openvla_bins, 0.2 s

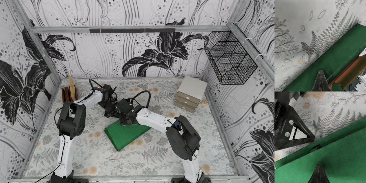R -70 173 932, -26 27 93, 96 1 27, 0. L -111 163 992, 59 64 49, 81 -49 -33, 0. Camera 910, 0 -63 -78

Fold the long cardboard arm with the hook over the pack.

128 128 127 127 128 128 0 128 128 128 128 128 128 0
